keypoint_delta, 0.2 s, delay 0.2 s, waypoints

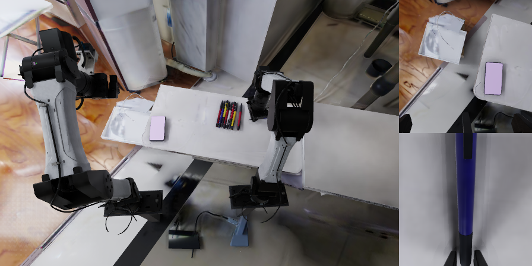R 227 827 501, -1 100 -1, 12 -1 -99, 17. L -306 537 423, -1 88 47, 100 -2 4, 95. Camera 841, -1 89 46, 100 1 0

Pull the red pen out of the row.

R501485500497500504499500496 L500500500
